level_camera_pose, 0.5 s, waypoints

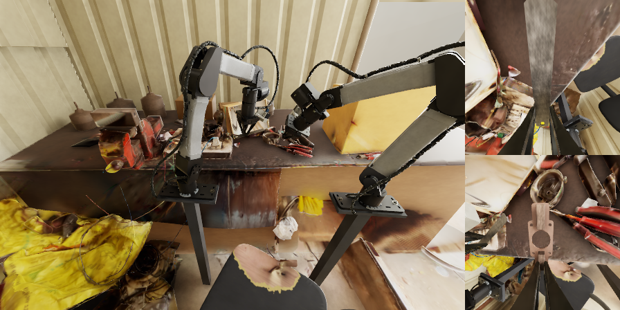R 226 368 660, -35 82 46, 90 43 -8, 8. L 55 373 704, -8 100 0, 44 4 -90, 21. Camera 491, 0 58 82, 100 0 0
R557592415465582546590543492008 L514593426492600500544504410021

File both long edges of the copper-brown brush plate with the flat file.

R553613413500599516600499508000 L515615426494599492584501445000
